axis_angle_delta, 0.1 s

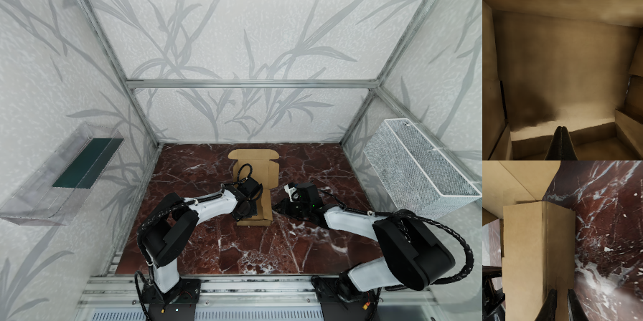R 293 -96 49, 34 65 -68, -1 -72 -69, 9. L 279 25 33, 18 -24 -95, 2 -97 25, 0. Camera -49 60 798, 64 0 -77, -1 -100 0

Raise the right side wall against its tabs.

right position: -0.1 0.1 1.9; rotation: -0.84 -0.39 -0.37 7.9; gripper: 2.6
left position: 0.5 0.7 5.0; rotation: -0.76 -0.65 0.05 5.3
